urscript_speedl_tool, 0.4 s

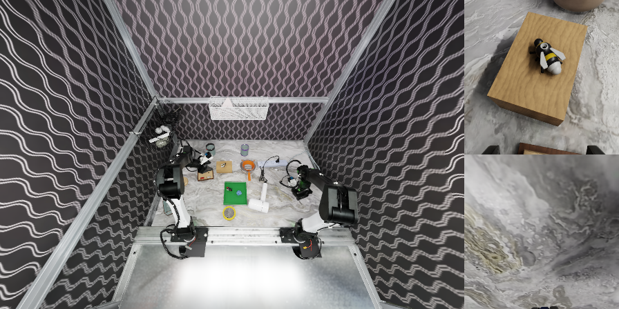R 412 851 323, 8 98 -17, 94 -2 33, 8. L -161 798 537, 72 64 25, 33 0 -94, 58. Camera 887, -1 78 63, 100 1 0

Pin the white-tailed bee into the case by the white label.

speedl(in_tool([0.085, -0.074, -0.127, -0.08, 0.65, 0.15]), a=5) # right
rq_move(255) # right
speedl(in_tool([0.000, 0.000, 0.000, 0.00, 0.00, 0.00]), a=5) # left
rq_move(93) # left
